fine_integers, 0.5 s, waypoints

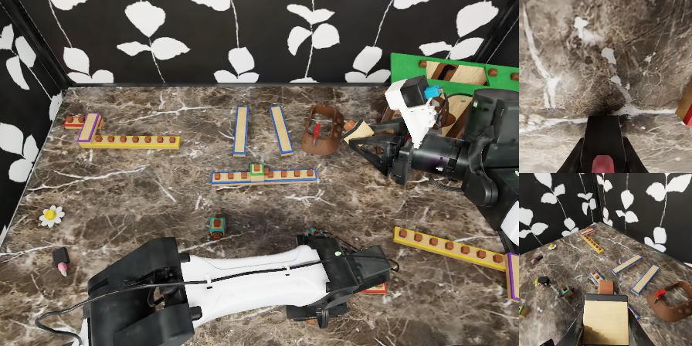R 344 -158 269, 50 81 -30, 81 -57 -17, 31. L 127 -86 24, 0 -2 -100, 8 -100 2, 31. Camera 1 5 712, 53 1 -85, 0 -100 -1
34357,-15826,26916,-19294,-8523,-12735,3073,12732,-8587,2380,31229,1216,17,3080

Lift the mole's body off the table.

34390,-15797,26903,-19158,-8663,-12750,0,12948,-7768,6139,31306,365,847,0
